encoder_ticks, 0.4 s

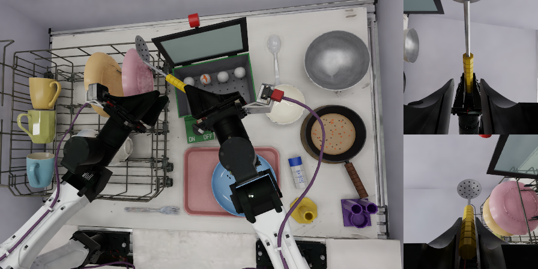R joints 24 82 61 15 1 85, 425 -86 338, 92 38 -10, -6 -12 -99, 16. L joints -30 93 60 34 7 -98, 418 3 326, 80 -59 2, 7 13 99, 33. Camera 288 -206 876, 8 19 -98, 0 -98 -19
2316,2979,2741,2223,2059,3010,16,1708,3108,2733,2439,2124,930,33

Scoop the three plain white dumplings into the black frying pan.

2320,2976,2751,2188,2069,2971,0,1710,3082,2710,2434,2131,931,33
